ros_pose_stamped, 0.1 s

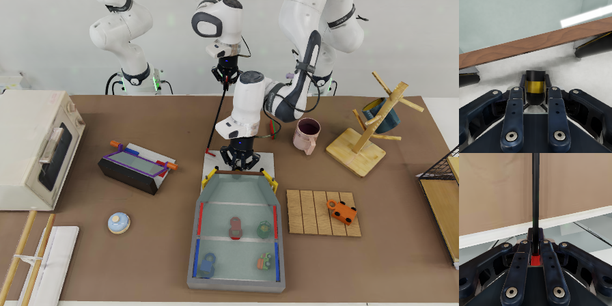R 122 -7 40, 11 -6 -99, -20 -98 4, 9. L 532 32 24, 33 -10 -94, -28 -96 0, 24. Camera 1060 -9 886, -58 1 -82, 1 100 1
right_pose: {position: {x: 0.1217, y: -0.0066, z: 0.0395}, orientation: {x: 0.993, y: -0.098, z: 0.057, w: 0.024}}
right_gripper: {position: 0.0090}
left_pose: {position: {x: 0.5323, y: 0.0316, z: 0.0243}, orientation: {x: 0.974, y: -0.142, z: 0.173, w: 0.024}}
left_gripper: {position: 0.0241}

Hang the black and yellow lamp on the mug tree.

right_pose: {position: {x: 0.1216, y: -0.0064, z: 0.0397}, orientation: {x: 0.993, y: -0.098, z: 0.057, w: 0.024}}
right_gripper: {position: 0.0000}
left_pose: {position: {x: 0.5238, y: 0.0345, z: 0.0427}, orientation: {x: 0.974, y: -0.145, z: 0.172, w: 0.023}}
left_gripper: {position: 0.0000}
